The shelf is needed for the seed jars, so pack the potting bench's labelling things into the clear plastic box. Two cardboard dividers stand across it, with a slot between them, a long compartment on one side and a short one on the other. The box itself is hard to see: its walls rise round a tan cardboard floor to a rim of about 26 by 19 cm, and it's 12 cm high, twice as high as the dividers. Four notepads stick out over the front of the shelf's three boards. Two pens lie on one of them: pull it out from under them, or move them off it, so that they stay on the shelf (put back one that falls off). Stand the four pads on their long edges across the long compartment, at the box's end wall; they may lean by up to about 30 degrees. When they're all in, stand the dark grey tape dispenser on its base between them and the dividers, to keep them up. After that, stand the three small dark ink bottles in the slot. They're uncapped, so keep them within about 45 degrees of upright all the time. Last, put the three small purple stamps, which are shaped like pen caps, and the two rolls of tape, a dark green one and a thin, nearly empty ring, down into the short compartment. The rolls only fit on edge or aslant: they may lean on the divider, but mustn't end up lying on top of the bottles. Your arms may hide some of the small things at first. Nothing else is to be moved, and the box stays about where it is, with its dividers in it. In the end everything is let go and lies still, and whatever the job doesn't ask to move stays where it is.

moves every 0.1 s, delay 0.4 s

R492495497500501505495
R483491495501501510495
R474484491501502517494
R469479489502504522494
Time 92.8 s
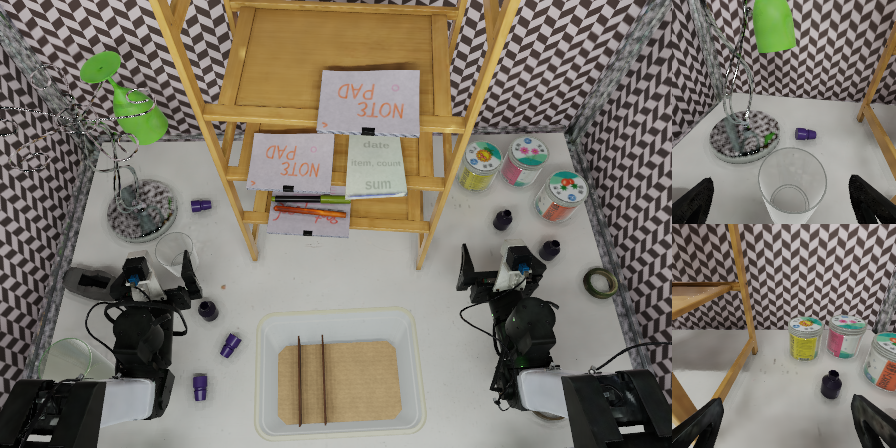C562 R568701344494511599600500507095 L418703340484513598599498516095

R469478488501506525494
R470480490500508526494
R482485494499508521494
R483481498499509521494
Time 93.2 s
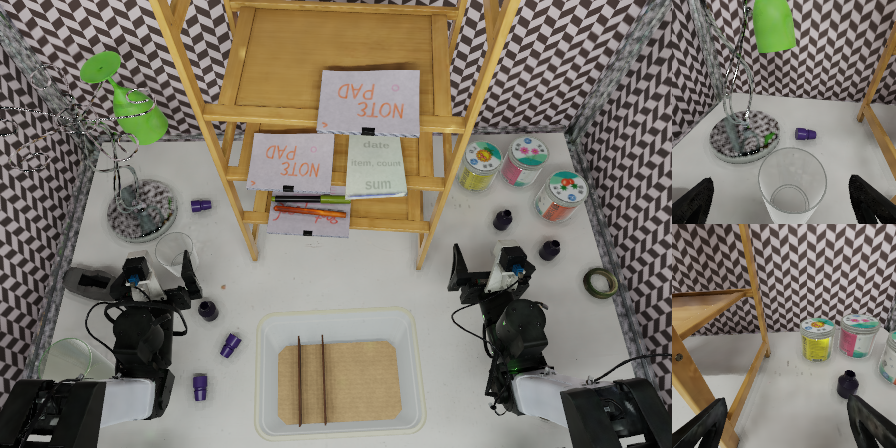C562 R559697342490509599599511509086 L418703340484513598599498516095

R480478499500509522494
R478478499501508520494
R476476499501508521494
R477476499500509522494
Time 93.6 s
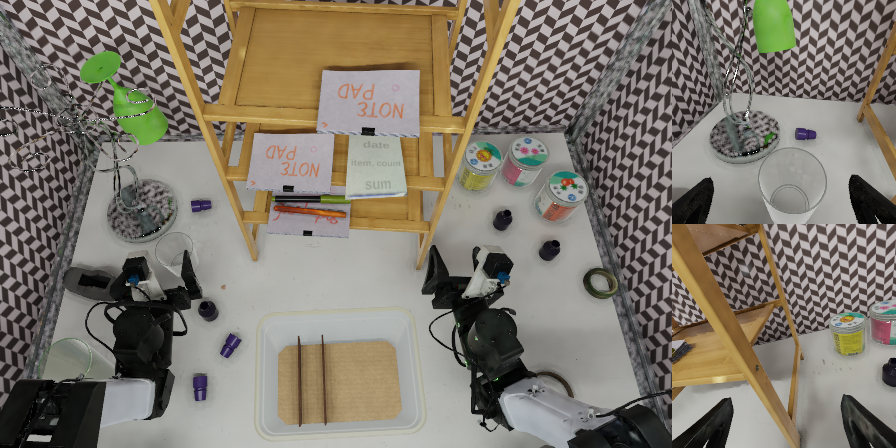C562 R549692338491508599595532506078 L418703340484513598599498516095

R478477500500508520494
R476477500500507520494
R475480500499508521494
R475483500499507518494
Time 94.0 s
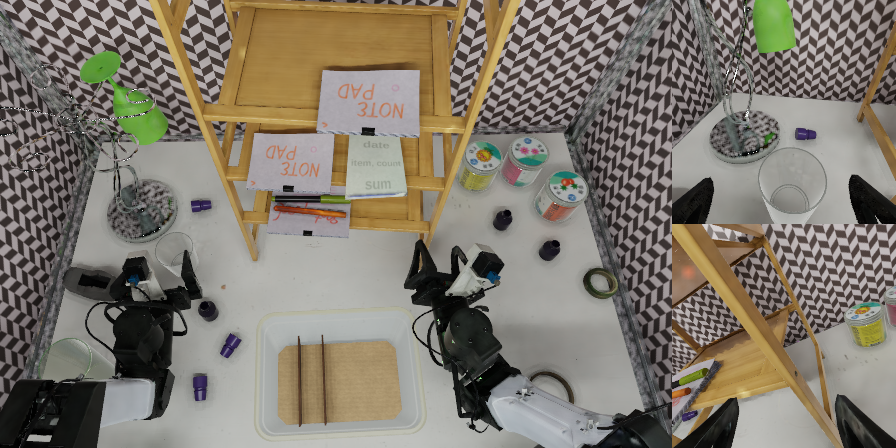C562 R538686337492506599587550504070 L418703340484513598599498516095

R470481499499507521494
R466478499498508523494
R459474499499508526494
R458472498499508527494
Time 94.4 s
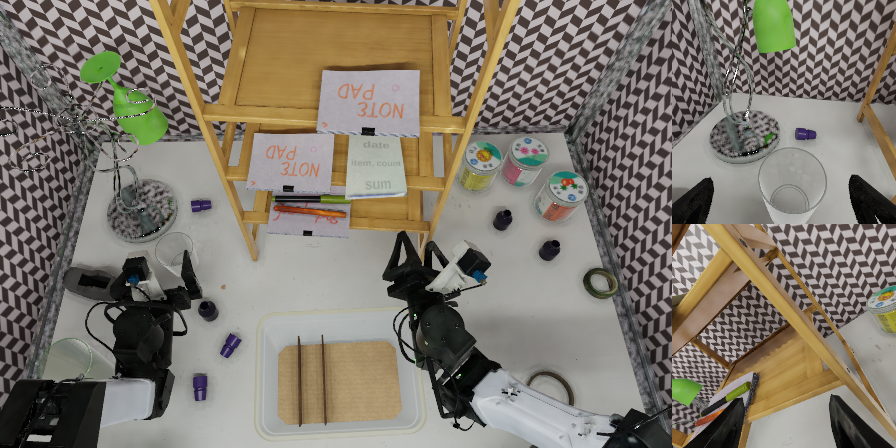C562 R527678337494504600575567502061 L418703340484513598599498516095

R461476498498508527494
R462478498498508527494
R462478499498508527494
R461480499498508527494
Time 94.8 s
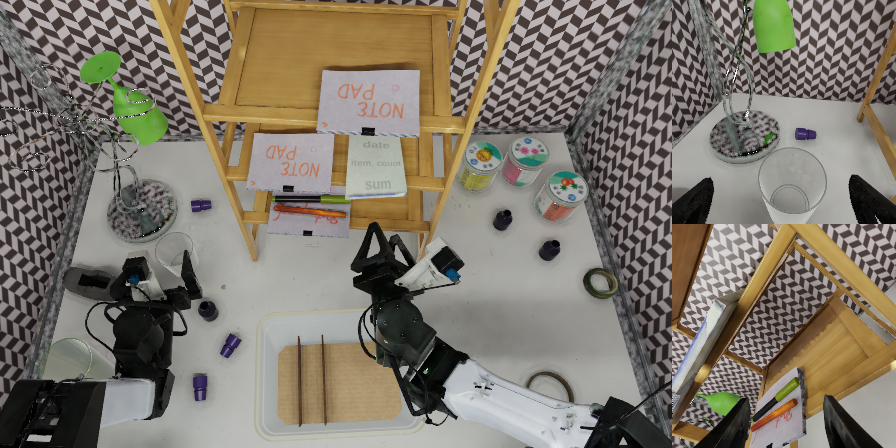C562 R513669336496503600556583500053 L418703340484513598599498516095

R464482501498508525494
R466483503498507524494
R477490504498506518494
R486496504498505512500
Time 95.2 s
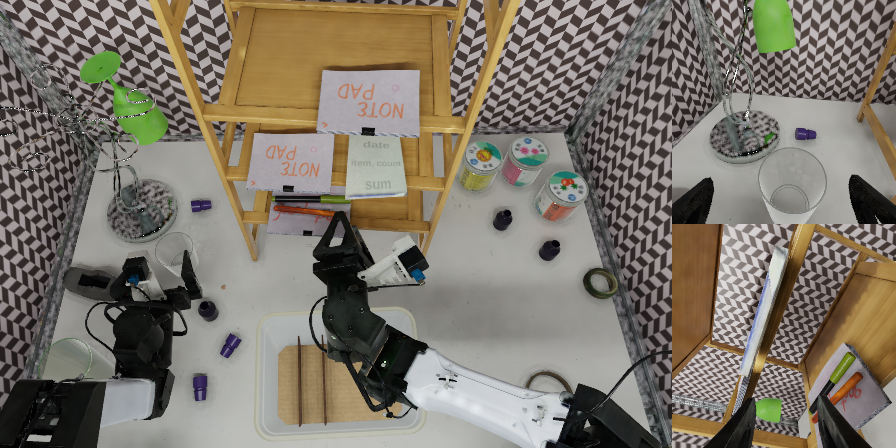C562 R498660336500503600529596497044 L418703340484513598599498516095

R493501503498504507500
R494501503499503504500
R493499503499503503500
R492498503499502503500
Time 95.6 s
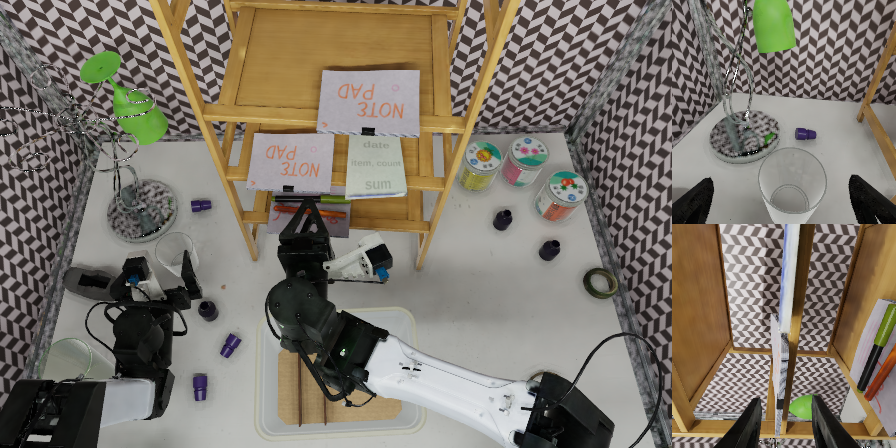C562 R489655337503504600508600496037 L418703340484513598599498516095

R493497502499502503500
R495499501
R497501500
R498502500
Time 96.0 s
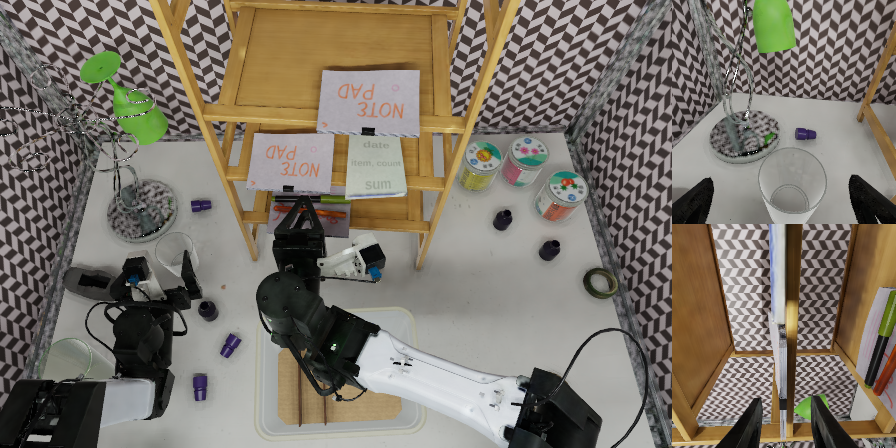C562 R487654339504505600501600495037 L418703340484513598599498516095

R499502499
hold
hold
hold
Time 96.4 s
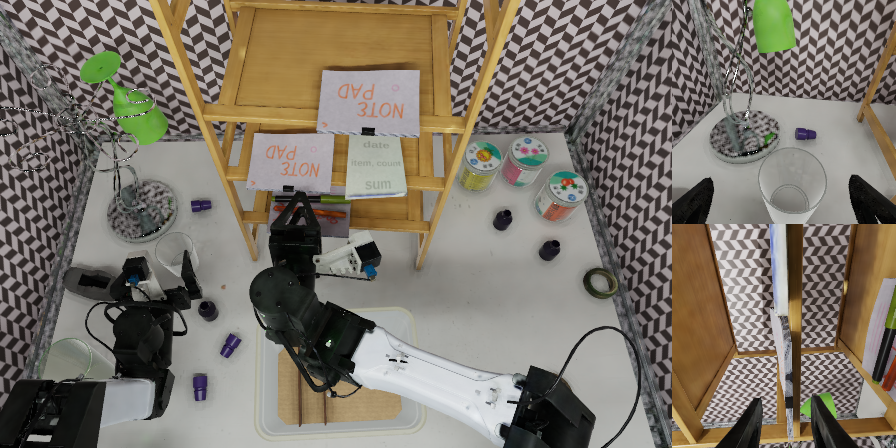C562 R486654339505505600498600495037 L418703340484513598599498516095

R498500499
hold
hold
hold
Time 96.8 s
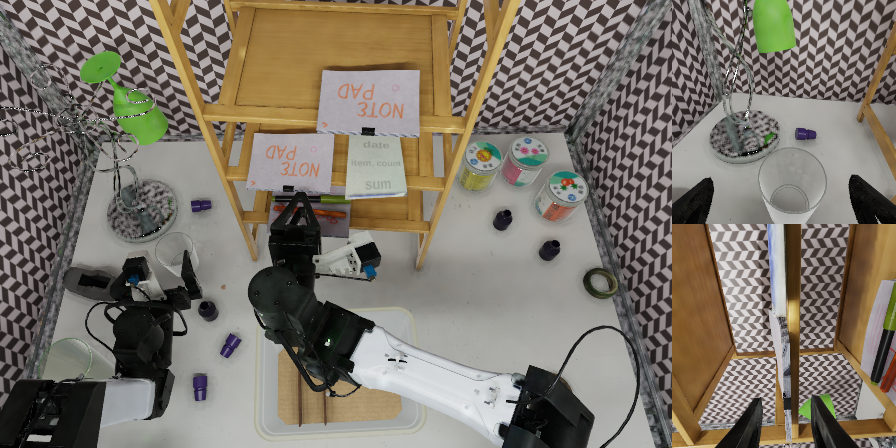C562 R486654339506506600499600495037 L418703340484513598599498516095

hold
R500500505
R500500511501498500500
R500500515
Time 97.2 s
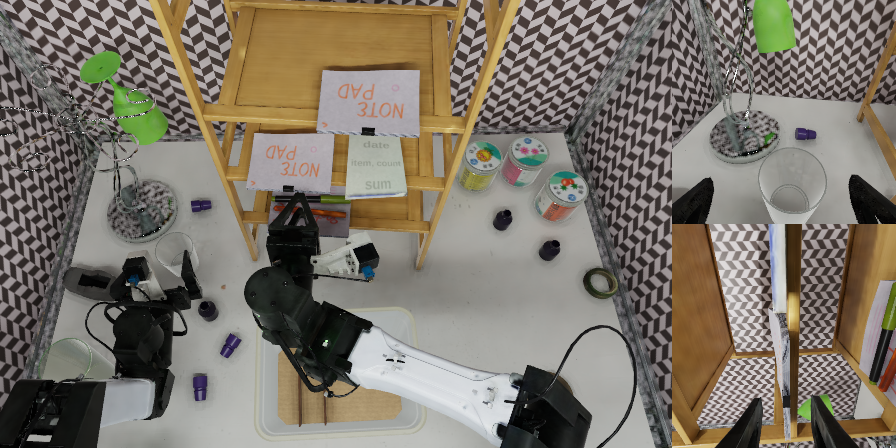C562 R486654339506506600499600494037 L418703340484513598599498516095

R500500517
R501499517
R500497516
R499496514
R499496514
R500498512
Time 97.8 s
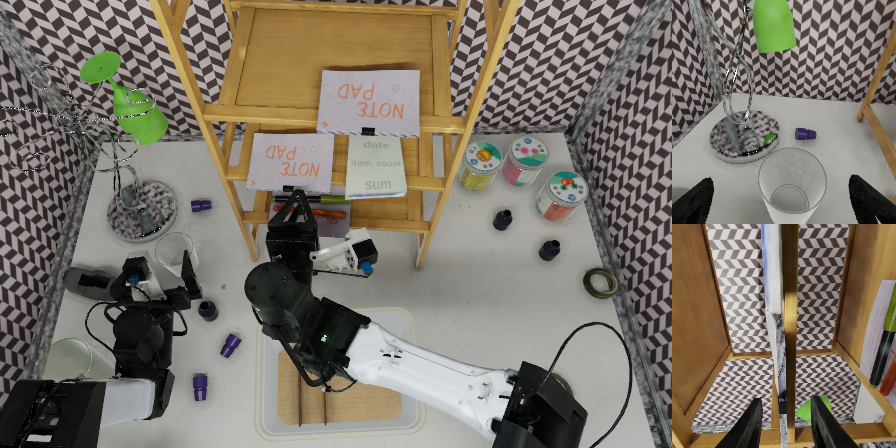C562 R486655342506506600500600494037 L418703340484513598599498516095

R500498509501498500495
R500498506501498500495
R500497505501498501494
R500497505501498501494
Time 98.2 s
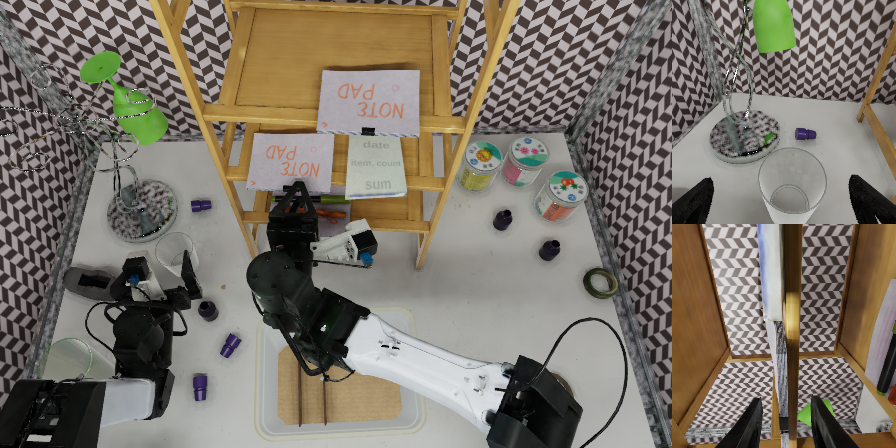C562 R485655345506506600500600494037 L418703340484513598599498516095

R500497505501499501494
R501497504501499500494
R500498502500499500494
R500499501500499500495
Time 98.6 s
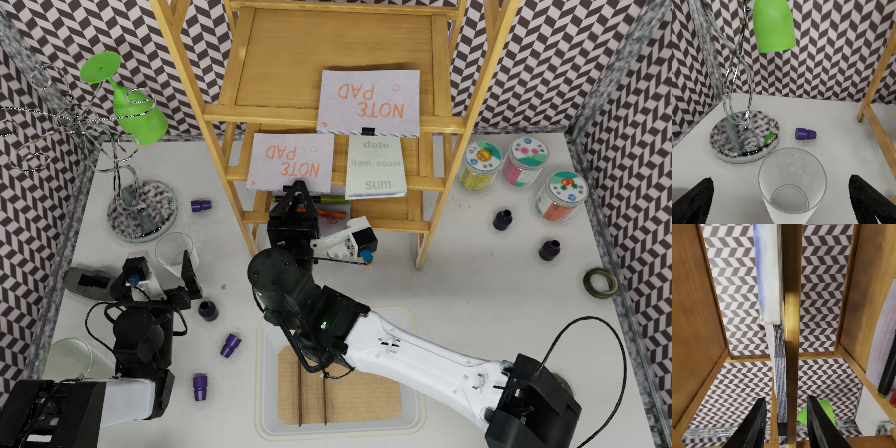C562 R485655346505506600500600494028 L418703340484513598599498516095

hold
hold
hold
hold
